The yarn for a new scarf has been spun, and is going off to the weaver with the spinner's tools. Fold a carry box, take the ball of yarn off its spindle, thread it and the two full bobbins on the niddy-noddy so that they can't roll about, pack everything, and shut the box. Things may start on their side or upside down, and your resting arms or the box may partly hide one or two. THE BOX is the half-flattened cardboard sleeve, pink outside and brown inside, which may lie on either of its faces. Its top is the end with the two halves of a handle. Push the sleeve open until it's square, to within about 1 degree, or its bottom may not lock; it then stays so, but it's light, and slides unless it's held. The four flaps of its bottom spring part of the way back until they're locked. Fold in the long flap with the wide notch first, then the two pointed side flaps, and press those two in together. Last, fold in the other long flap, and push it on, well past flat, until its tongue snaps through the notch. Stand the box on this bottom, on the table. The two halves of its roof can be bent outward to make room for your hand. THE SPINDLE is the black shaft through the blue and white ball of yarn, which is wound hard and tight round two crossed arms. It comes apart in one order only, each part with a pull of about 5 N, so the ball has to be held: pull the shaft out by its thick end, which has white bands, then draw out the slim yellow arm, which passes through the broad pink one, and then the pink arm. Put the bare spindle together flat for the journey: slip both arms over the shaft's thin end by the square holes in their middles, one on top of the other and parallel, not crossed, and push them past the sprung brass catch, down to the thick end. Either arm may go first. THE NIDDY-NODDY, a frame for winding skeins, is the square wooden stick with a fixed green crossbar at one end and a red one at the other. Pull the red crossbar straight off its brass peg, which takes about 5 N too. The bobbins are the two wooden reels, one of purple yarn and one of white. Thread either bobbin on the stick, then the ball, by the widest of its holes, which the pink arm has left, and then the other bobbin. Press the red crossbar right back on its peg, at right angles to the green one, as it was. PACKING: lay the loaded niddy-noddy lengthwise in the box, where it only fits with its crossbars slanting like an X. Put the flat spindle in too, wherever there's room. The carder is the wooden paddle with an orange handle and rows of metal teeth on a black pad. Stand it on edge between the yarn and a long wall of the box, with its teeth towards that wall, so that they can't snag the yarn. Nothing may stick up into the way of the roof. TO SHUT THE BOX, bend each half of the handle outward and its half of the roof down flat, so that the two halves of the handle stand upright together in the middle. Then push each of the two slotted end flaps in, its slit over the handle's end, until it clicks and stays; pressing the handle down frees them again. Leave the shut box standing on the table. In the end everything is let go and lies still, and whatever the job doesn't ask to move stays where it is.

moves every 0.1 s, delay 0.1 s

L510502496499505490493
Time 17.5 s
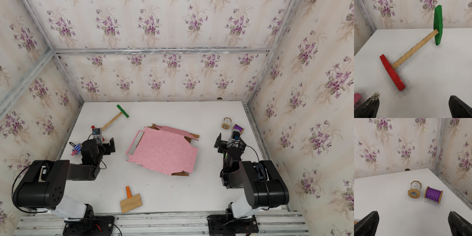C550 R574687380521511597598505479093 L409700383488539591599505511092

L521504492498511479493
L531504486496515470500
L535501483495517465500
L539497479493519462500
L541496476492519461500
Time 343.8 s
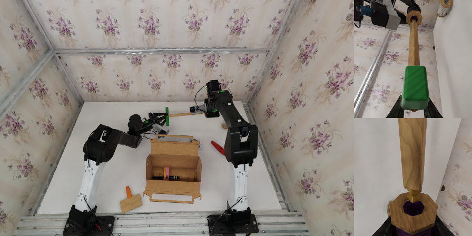C550 R552686419502589546491455589042 L494689415585495552509599495026

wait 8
R498499499
R497499499
R495499499
R493500499
R491500498
R490500498
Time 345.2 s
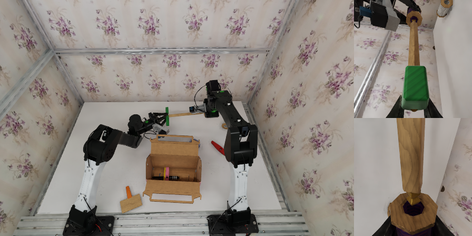C550 R551687419501589546492455589042 L494689415585495552509599495026

R490500499
R491499500
R492499500
R492499500
R492499500
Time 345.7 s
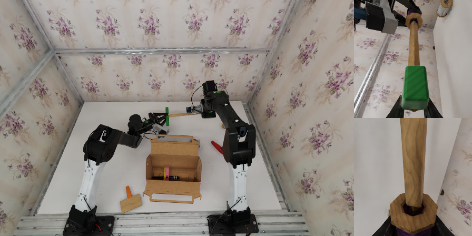C550 R547687418500589545491455589042 L494689415585495552509599495026

R492499500
R492500501
R491500501
R492500501
R492500501
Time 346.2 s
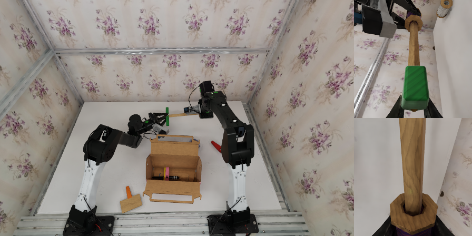C550 R544687418500589546492455589042 L494689415585495552509599495026

R492500502
R492500502
R491500502
R490501502
R490502502
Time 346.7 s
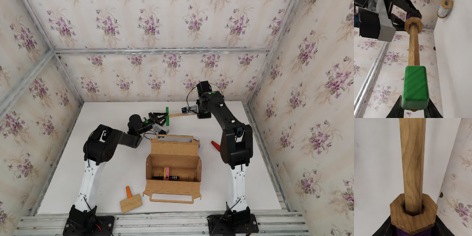C550 R541686417501589546492454588042 L494689415585494552510599496026

R489503503 L500502500
R489503503 L500502501
R489503503 L500502501
R489503502 L500502500
R489503502 L500502500
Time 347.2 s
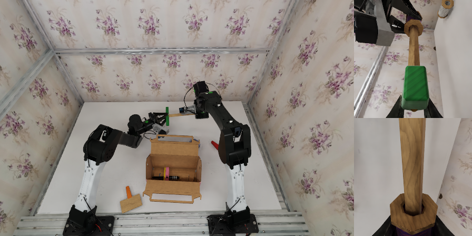C550 R538686417501589546492454588042 L494689415585494552510599496026

R489503502 L500502500
R488502502
R487502502
R487502502
R487502501
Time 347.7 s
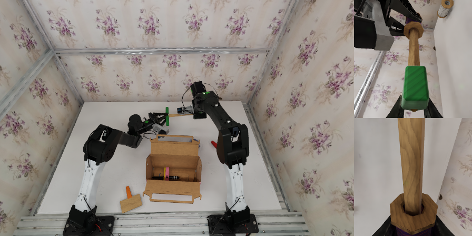C550 R536687417502589546492454589042 L494689415585494552510599495026

R486502501
R487501501
R485501501
R484501501
R485501501
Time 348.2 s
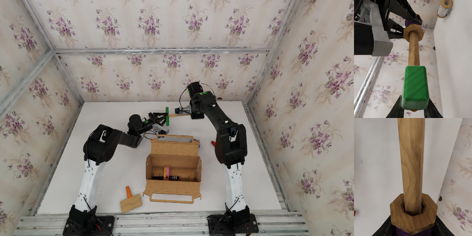C550 R533687417502589546492454589042 L494689415585494552509599496026

R485501501
R485501501
R486501501
R488501501
R491500501
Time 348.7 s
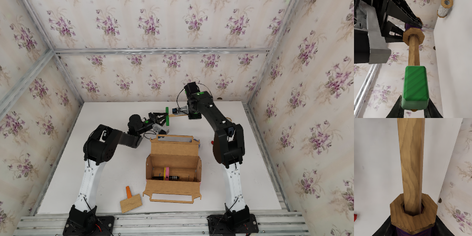C550 R529688417502589546492454589042 L494689415585494552509599496026

R493500501
R493500501
R493500501
R493500501
R494500501
R496500501
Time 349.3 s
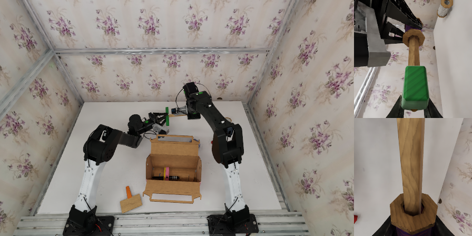C550 R528688417502589546492454589042 L494689415585494552509599495026

hold
hold
hold
hold
R500499501500499500524
R500499501500499500524
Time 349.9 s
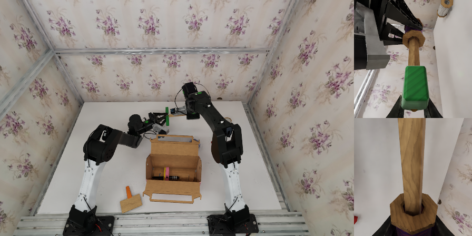C550 R528688417502589546491455589042 L494689415585494552509599495026

R500499501500499500522
R502503499 L500495500
R504505499 L500491500504501498490
R504505499 L501491500504501498490
R503505499 L501491500504501498490
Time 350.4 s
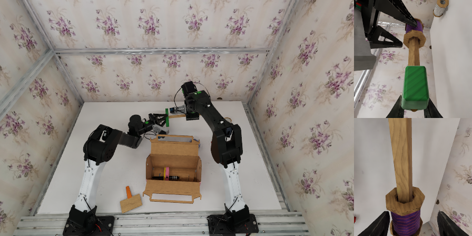C550 R526686418501588547491453588064 L494691415585497553508599492026

R502490490 L501491500504501498490
R502474481 L501493500503501499490
R503457475496504503522 L501495500
R505437472496508507522 L501497501
R507439467494515514512 L501497501
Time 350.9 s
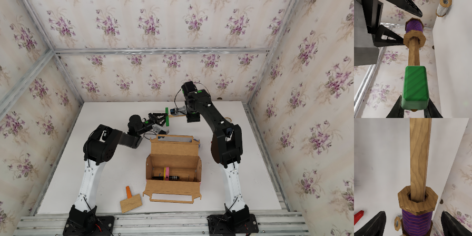C550 R527680414501590543492457590085 L494690415585495553509599495026

R512464458488520517500
R515500448480523518500
R517514449479526519500
R515519451482527519500
R511518456485527519500
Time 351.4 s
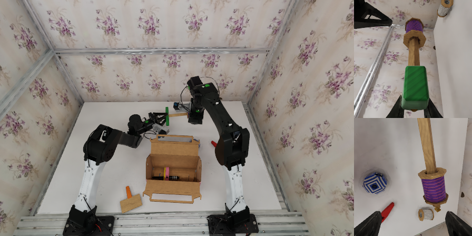C550 R531679398494597524521477595085 L494689415585494552509599496026

R506523463489526518500
R503529470491525517500
R502539474493523515500
R501543478495521513500
R499524490500515510500
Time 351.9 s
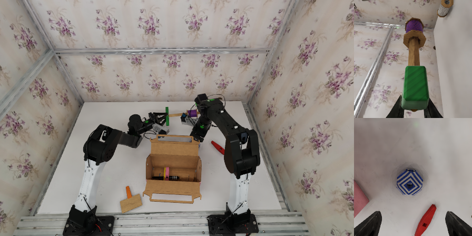C550 R535699381485599507549502587085 L494689415585494552509599496026

R497503502504510508500
R496486511508506506500
R498484508507504505500
R500485503505504503500
R501487500503503503500
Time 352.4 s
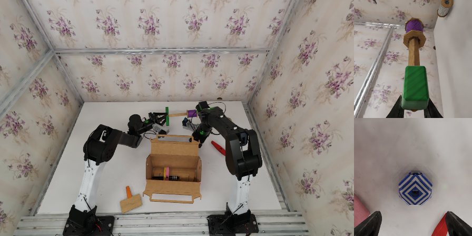C550 R534702382480598510554502584085 L494689415585494552509599496026

R502490499502503502500
R501495499
R501500498
R500502498
R500502499
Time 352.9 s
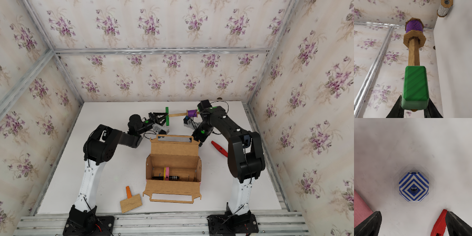C550 R534699382479597513557502582085 L494689415585494552509599496026

hold
hold
R497515503
R494527505
R492536507
R492532507499499500500
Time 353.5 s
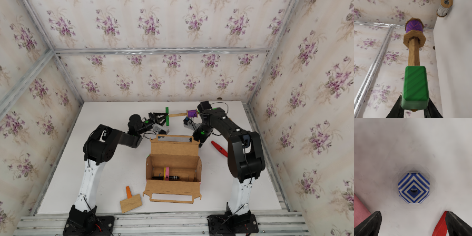C550 R534703382479597513557501582085 L494689415585495552509599495026

R492531507
R491528506
R491527505
R492524503
R493522502
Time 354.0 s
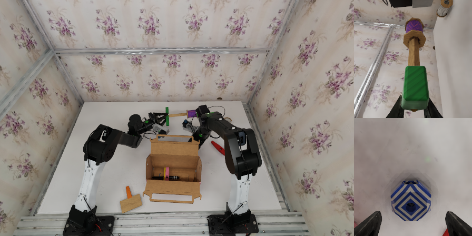C550 R533710384478597514557501582085 L494689415585495552509599495026

R494520501
R494521501
R494522500498498499500
R494523499497499499500
R494522499497499499500
